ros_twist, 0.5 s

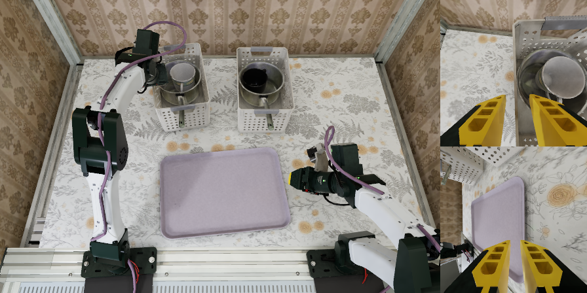R 216 -180 67, 34 63 -70, 8 -76 -65, 15. L 545 244 132, 56 7 -83, 15 -99 2, 36. Camera -161 28 956, 48 0 -88, 0 -100 0

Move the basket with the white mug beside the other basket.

right_twist: {linear: {x: 0.000, y: 0.000, z: 0.000}, angular: {x: 0.00, y: 0.00, z: 0.00}}
right_gripper: {position: 0.015}
left_twist: {linear: {x: 0.000, y: 0.000, z: -0.001}, angular: {x: 0.00, y: 0.00, z: 0.00}}
left_gripper: {position: 0.036}
